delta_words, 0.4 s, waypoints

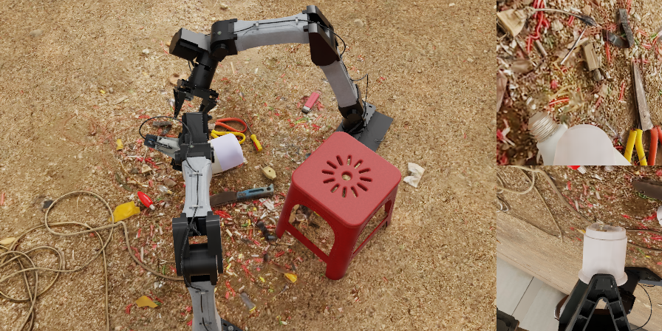R -158 1239 919, -34 59 -73, 89 46 -4, 59. L -171 1290 849, -31 77 56, 27 -49 83, 38. Camera 1452, 0 85 53, 100 0 0

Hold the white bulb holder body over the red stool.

R left 15 down 60 near 44 tipaway 2 cw 2 tipright 4 close 1 L right 0 close 11
